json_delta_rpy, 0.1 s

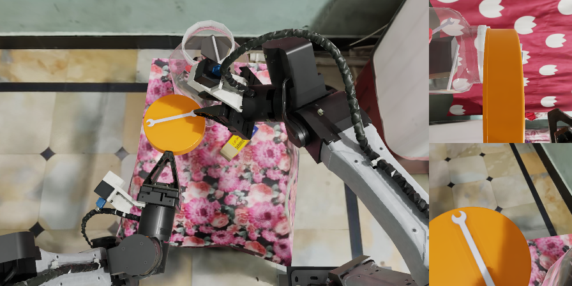R 300 -10 320, 22 83 -52, 97 -24 3, 29. L 222 53 257, 99 -14 2, -2 -2 100, 19. Camera 32 -37 919, 32 1 -95, 0 -100 -1

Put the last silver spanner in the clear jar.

{"right": {"position": {"x": -1.2, "y": 1.1, "z": -5.9}, "rotation": {"roll": -0.1, "pitch": 0.1, "yaw": 0.0}}, "left": {"grip": 0.00}}
